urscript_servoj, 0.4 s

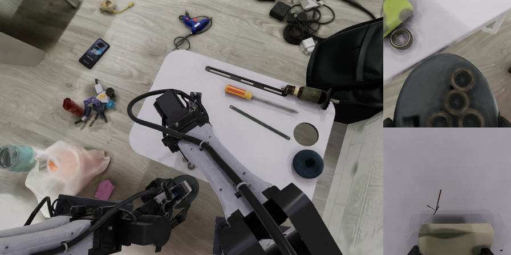R joints 41 103 61 -40 7 39, 268 -26 31, 19 0 -98, 3 -100 0, 46. L joints -81 73 10 7 -21 -27, 99 3 5, 45 -47 -76, -73 -68 -1, 86. Camera 141 -76 667, 23 9 -97, 12 -99 -6
servoj([0.7149, 1.7910, 1.0587, -0.6933, 0.1297, 0.6777]) # right
rq_move(126) # right
servoj([-1.4131, 1.2706, 0.1769, 0.1269, -0.3733, -0.4692]) # left
rq_move(17) # left

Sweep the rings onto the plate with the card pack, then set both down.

servoj([0.7159, 1.7992, 1.0614, -0.6973, 0.1286, 0.6721]) # right
rq_move(248) # right
rq_move(131) # left
